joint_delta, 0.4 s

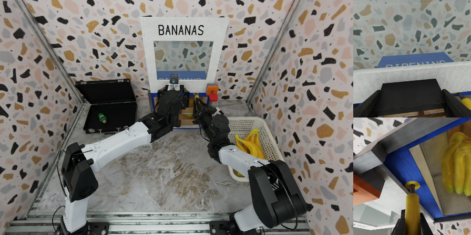R joints 17 90 46 51 -2 115, 452 -161 289, 94 32 14, -2 44 -90, 18. L joints -49 119 109 2 -44 -4, 471 -62 342, 99 -8 -10, -8 -100 -1, 82. Camera -60 -57 795, 64 -2 -77, -1 -100 1

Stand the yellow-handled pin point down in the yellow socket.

R502503498505502500482 L500511594451502526458
